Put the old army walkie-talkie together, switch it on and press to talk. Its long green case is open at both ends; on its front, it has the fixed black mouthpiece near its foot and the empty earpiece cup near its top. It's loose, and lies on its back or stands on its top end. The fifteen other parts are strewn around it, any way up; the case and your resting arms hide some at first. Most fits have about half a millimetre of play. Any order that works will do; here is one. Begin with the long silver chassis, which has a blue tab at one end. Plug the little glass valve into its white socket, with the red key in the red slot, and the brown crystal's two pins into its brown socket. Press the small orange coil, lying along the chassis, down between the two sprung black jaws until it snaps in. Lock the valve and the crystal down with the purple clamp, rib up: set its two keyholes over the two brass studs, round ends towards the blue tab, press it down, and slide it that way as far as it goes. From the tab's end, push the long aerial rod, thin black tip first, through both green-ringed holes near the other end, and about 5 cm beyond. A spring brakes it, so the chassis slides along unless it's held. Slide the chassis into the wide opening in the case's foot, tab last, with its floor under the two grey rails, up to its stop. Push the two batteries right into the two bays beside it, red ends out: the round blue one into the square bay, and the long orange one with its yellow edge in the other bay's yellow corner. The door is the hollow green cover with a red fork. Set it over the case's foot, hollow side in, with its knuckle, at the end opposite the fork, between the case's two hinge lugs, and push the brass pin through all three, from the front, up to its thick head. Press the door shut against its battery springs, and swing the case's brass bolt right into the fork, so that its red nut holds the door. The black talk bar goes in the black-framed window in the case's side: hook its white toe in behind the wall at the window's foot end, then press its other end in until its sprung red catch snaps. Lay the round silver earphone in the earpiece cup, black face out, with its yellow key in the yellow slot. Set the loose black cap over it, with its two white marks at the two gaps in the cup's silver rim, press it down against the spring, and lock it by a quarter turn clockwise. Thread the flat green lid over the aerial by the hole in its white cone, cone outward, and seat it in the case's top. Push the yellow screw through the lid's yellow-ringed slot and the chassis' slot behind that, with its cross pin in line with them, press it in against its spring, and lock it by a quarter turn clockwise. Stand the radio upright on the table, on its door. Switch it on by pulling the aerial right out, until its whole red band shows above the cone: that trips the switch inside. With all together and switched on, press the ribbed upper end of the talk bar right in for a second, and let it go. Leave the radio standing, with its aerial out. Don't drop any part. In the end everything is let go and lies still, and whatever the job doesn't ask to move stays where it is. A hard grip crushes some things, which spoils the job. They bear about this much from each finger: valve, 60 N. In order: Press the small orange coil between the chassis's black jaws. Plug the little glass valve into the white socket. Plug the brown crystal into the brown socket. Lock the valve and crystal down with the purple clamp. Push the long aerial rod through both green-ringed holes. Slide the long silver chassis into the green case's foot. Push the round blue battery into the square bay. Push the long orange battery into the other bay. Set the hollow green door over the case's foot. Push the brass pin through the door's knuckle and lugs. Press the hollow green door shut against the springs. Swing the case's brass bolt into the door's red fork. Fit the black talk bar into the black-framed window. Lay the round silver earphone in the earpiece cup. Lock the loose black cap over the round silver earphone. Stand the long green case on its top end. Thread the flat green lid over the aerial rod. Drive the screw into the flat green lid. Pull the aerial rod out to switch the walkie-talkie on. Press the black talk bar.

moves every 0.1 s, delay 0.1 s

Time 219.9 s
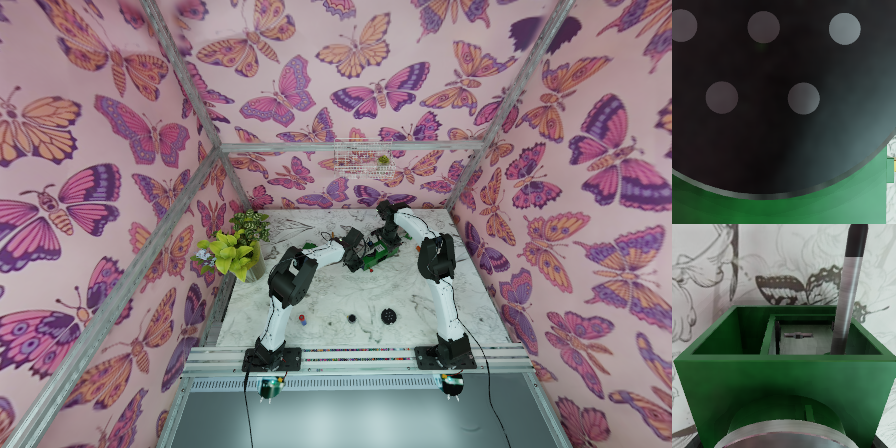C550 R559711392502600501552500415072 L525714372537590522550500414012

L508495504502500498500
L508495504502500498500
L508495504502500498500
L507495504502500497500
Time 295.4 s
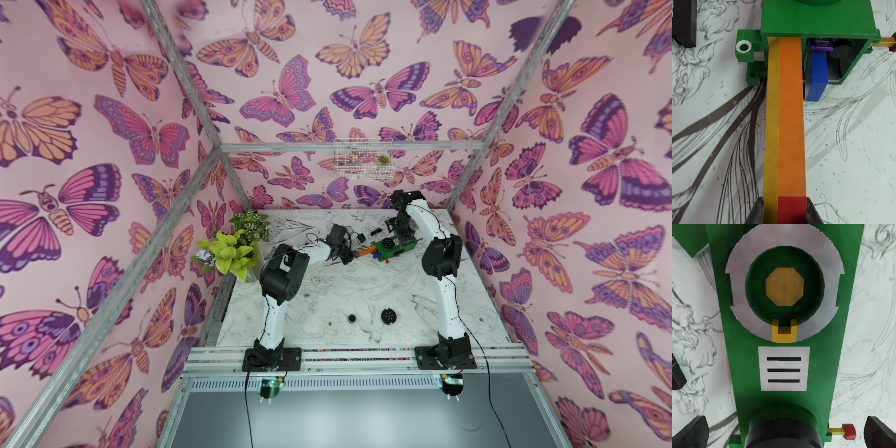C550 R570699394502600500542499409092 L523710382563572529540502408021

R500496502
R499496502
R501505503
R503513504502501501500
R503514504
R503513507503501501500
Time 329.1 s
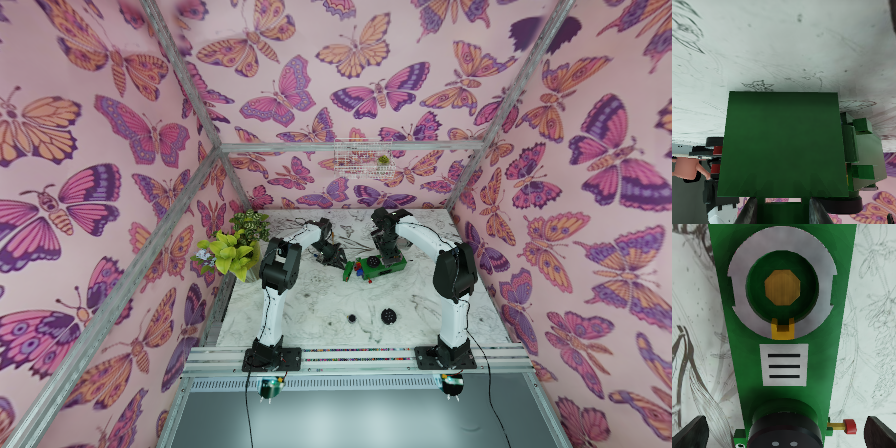C550 R551698369501600501528501404092 L510705363567568471539501592029

L505498506
L504498506
L502499507
L501499507
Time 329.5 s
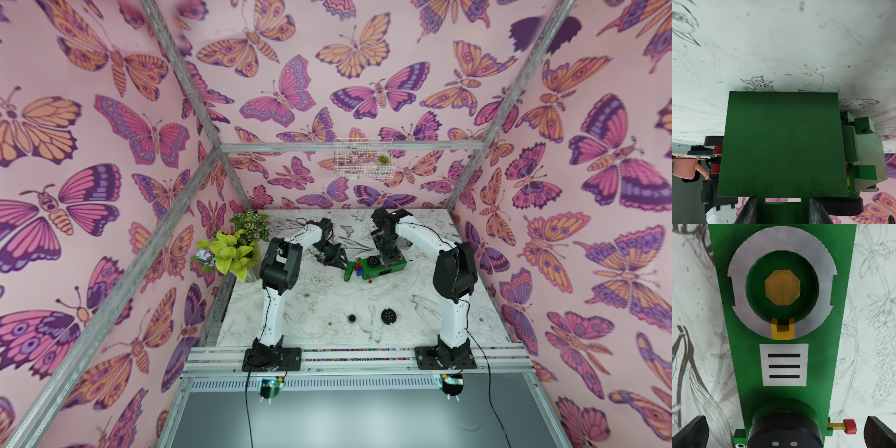C550 R551698369501600501528501404092 L511705363567569471538502592029

L501498507
L501499506
L501500503
L500502501
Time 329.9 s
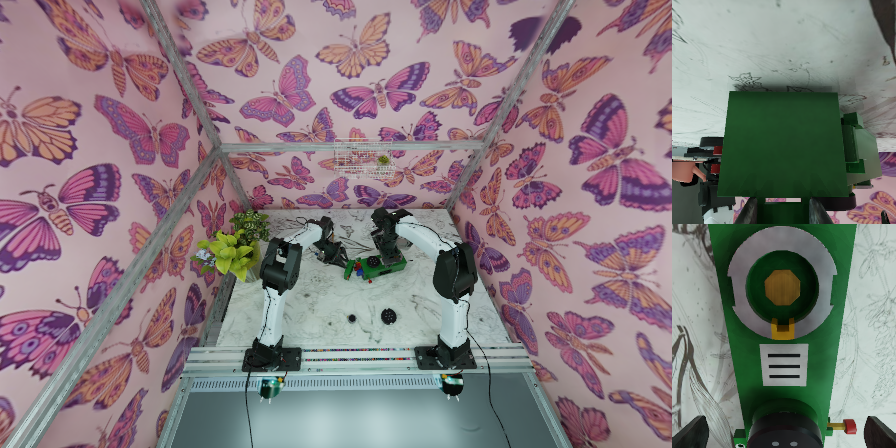C550 R551698369501600501528501404092 L511704365567570473538499592029

L500503500
L500502500
hold
hold
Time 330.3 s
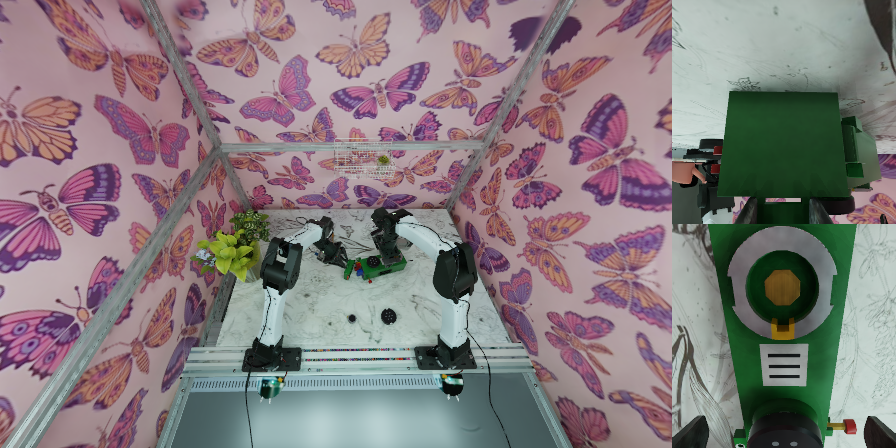C550 R551698369501600501528501404092 L511705365566570473538500592029

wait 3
L502499499499501500490
L503498499
L503499498
L501500496
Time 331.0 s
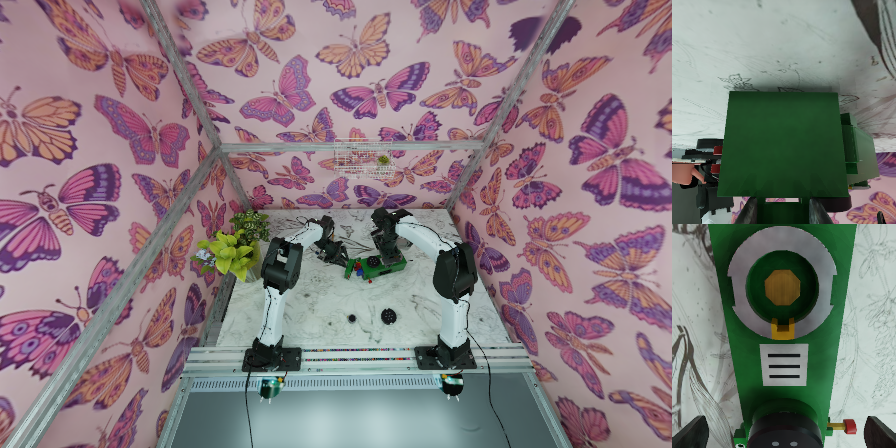C550 R551698369501600501528501404092 L512704366566570473538499592029

L502500497
L503501498
L504501498
L504501498
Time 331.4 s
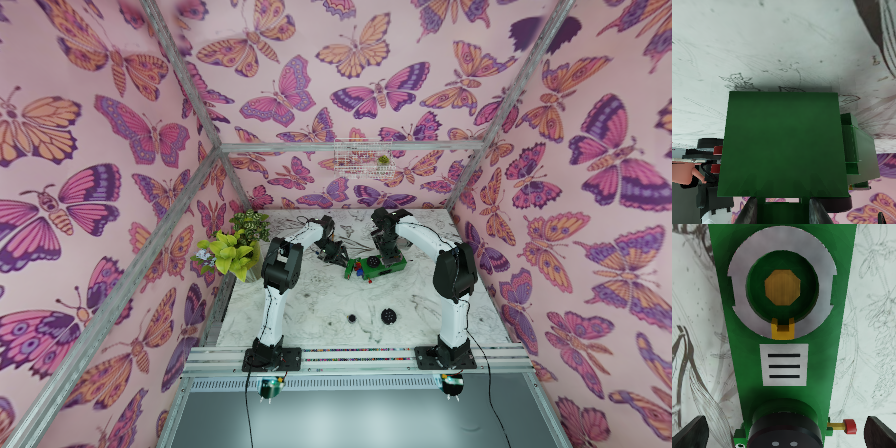C550 R551698369501600501528501404092 L512704366566570473538500592029

L505501498
L505500499
L505500501
L504500502
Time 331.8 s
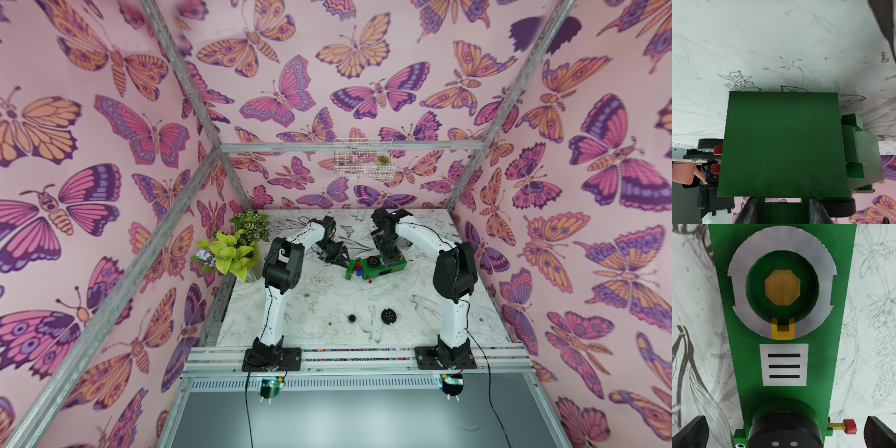C550 R551698369501600501528501404092 L513704365565570472539500592029

L504499501
L505499501
L504499501
L503499501
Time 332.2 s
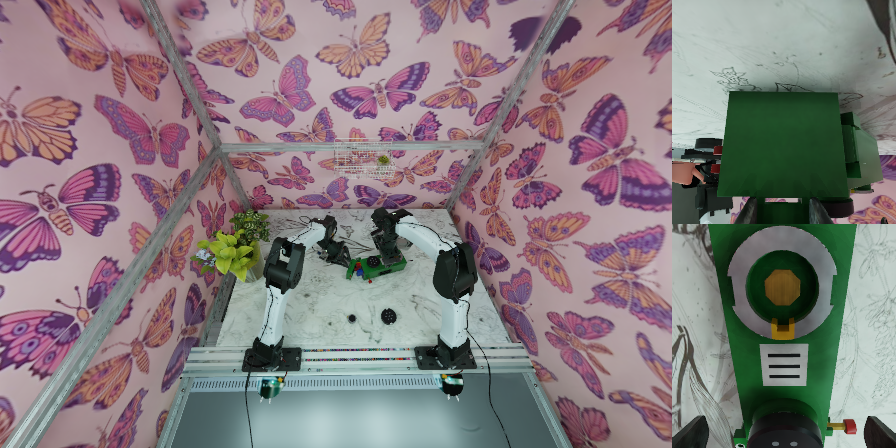C550 R551698369501600501528501404092 L514704366565570472539500592029

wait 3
L498500499
L495500499
L494500498
L497500498
L501500497
L502500498
L503500499
L502500500
L502500499
hold
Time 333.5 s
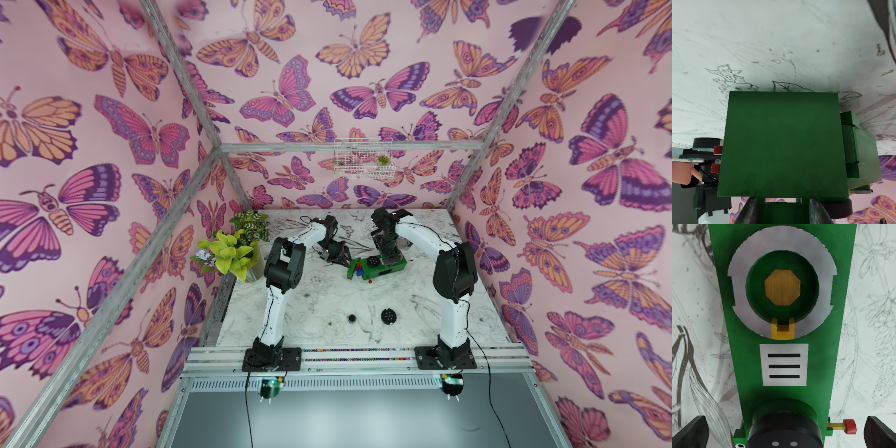C550 R551698369501600501528501404092 L515704366565570472539500592029

hold
L501500500500500500514
L500500500500500500513
L500500500500500500512
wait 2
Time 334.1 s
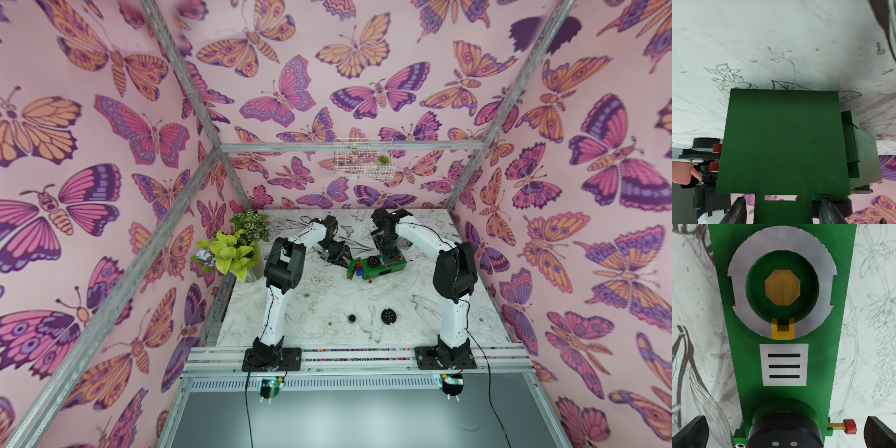C550 R551698369501600501528501404092 L515704366565570472539500592042

hold
L489490505501500501500
L478480509
L473479513505503504489
L471484513507506507489
L476496509510509511494
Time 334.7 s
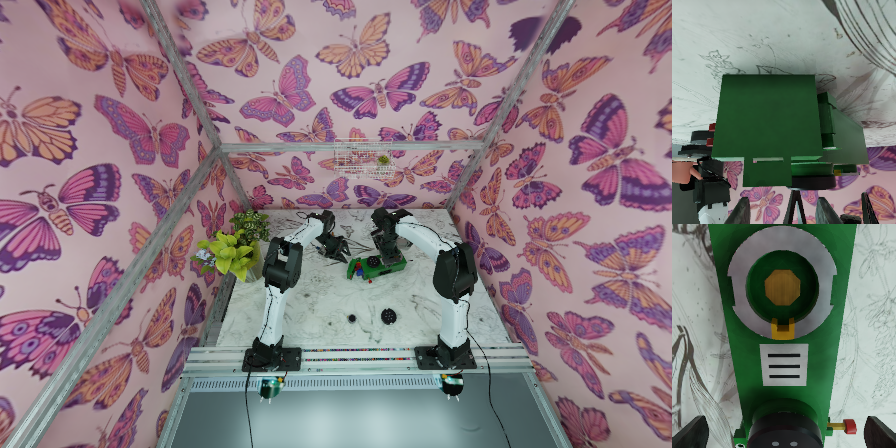C550 R551698369501600501528501404092 L510697371565572476539495592031

L481506506512512514500
L484513506514513516500
L486514510517514517500
L487514512519514517500
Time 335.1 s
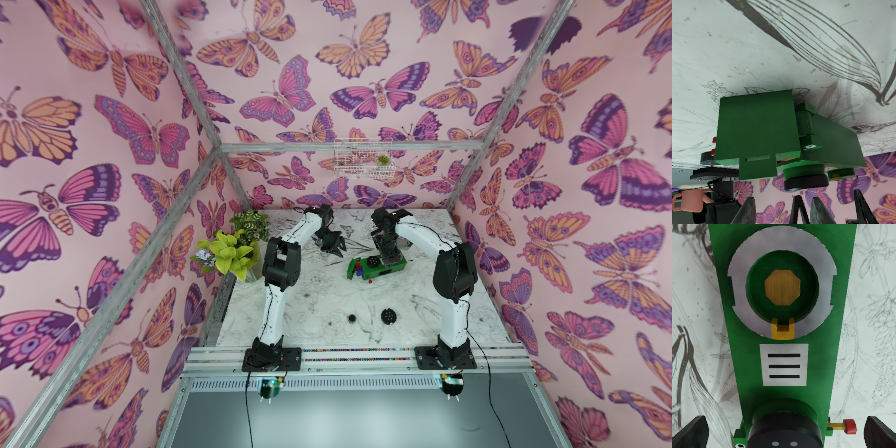C550 R551698369501600501528501404092 L507698375555581481549487586031

L486513515520514518500
L485513518521514518500
L485511522522514518500
L486510523523514517500
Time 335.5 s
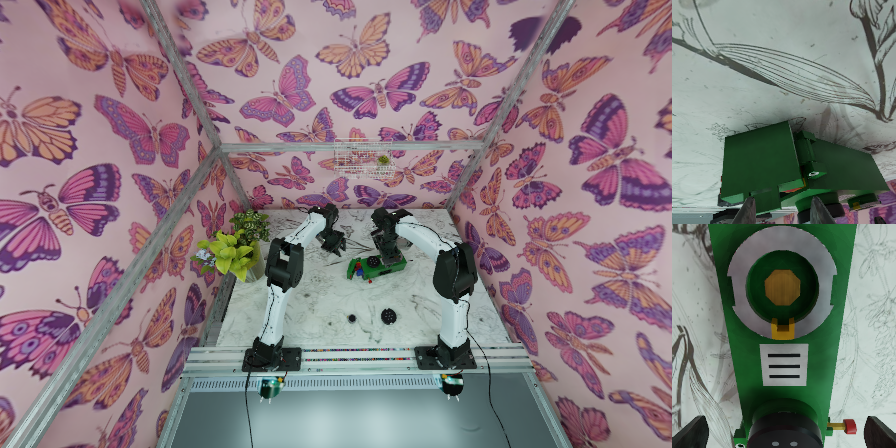C550 R551698369501600501528501404092 L505701378541591489562481576031

L486509524523514517500
L486508525524514517500
L485508523524514517500
L485506523524514518500
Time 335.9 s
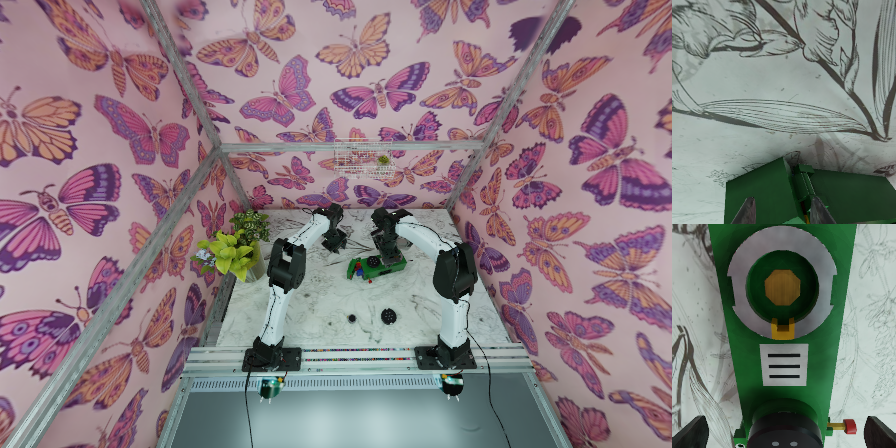C550 R551698369501600501528501404092 L504705383528596502574478563031

L486500525525514517500
L487493528527514516500
L487490528528514515500
L487487529529514515500
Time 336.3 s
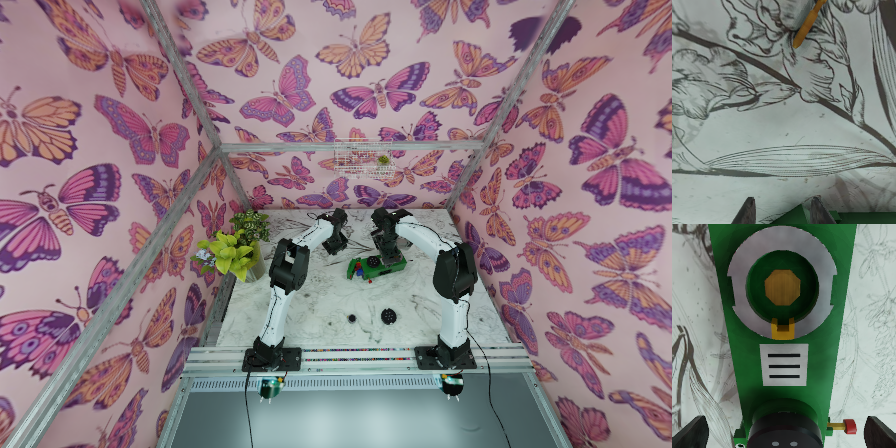C550 R551698369501600501528501404092 L502711386515598514585480549031

L488485531529514515500
L489484532529514515500
L489484533529514516500
L489483532530514516500
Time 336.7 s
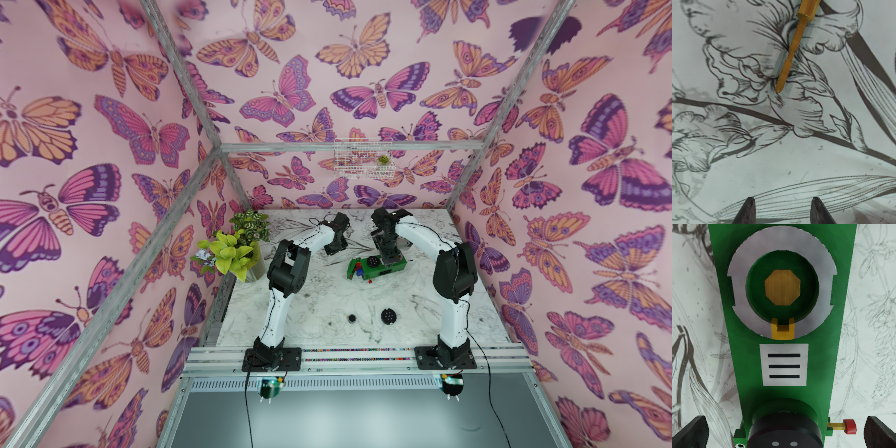C550 R551698369501600501528501404092 L500713390506595531593483532031

L489481533530514515500
L491479533530513514500
L492476533529511513500
L494474530526509511500
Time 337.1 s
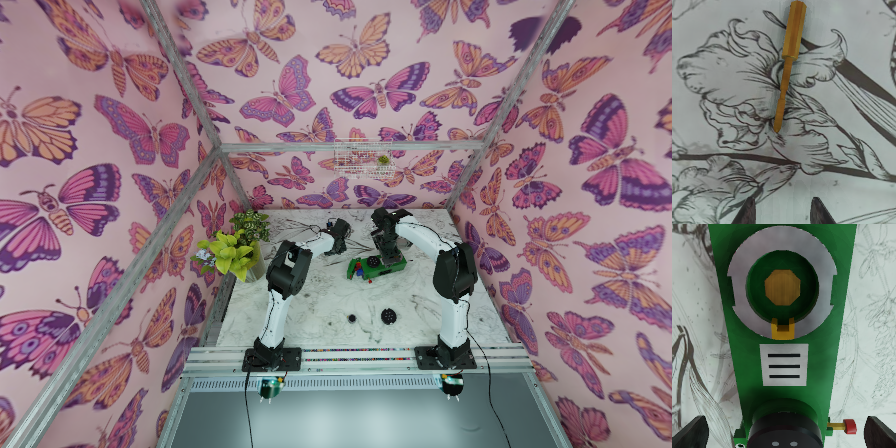C550 R551698369501600501528501404092 L498717394501589545598490518031

L494472527524508509500
L494471525522507508500
L493472523521506508500
L492473523520505508500
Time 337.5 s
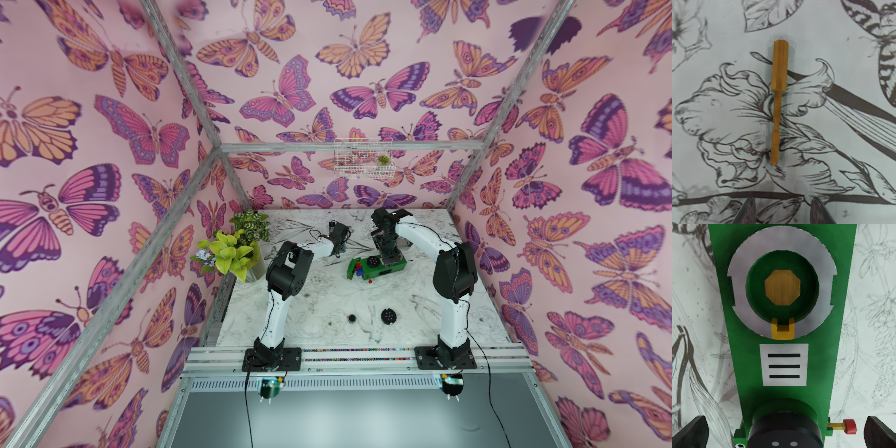C550 R551698369501600501528501404092 L497718399499581558600497506031

L492473520518503506500
L493472517515501504500
L493473514512499503500
L493474512511499502500
